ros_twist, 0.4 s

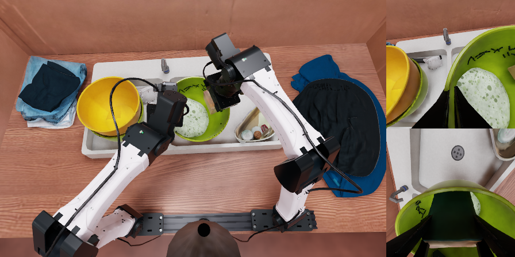R 361 -37 248, 19 23 -95, -89 -36 -27, 55. L 348 114 254, 78 5 -62, -4 -99 -14, 5. Camera 3 19 887, 38 2 -93, -3 -100 -4

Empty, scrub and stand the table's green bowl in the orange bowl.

right_twist: {linear: {x: 0.000, y: 0.000, z: 0.000}, angular: {x: 0.00, y: 0.00, z: 0.00}}
right_gripper: {position: 0.014}
left_twist: {linear: {x: 0.001, y: -0.001, z: 0.001}, angular: {x: -0.01, y: 0.00, z: 0.00}}
left_gripper: {position: 0.000}
